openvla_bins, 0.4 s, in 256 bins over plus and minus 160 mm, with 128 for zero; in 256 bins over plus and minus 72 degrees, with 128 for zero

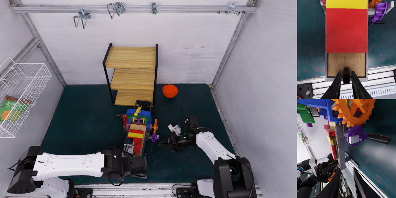R 70 236 791, -88 30 38, 48 64 60, 30. L -91 304 732, 8 27 96, 99 11 -11, 24. Camera 873, 0 -66 -75

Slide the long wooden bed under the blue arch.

128 128 128 128 128 128 82 127 129 129 128 128 128 64
